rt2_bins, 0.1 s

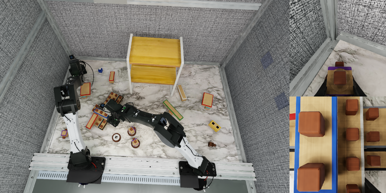R 269 195 26, 20 44 -88, 91 -41 0, 63. L 634 500 39, 76 40 -51, 47 -88 0, 31. Camera -91 0 981, 48 0 -88, 4 -100 2

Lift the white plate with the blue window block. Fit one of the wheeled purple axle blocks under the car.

0 126 125 141 129 131 127 194 128 128 140 128 127 128 255
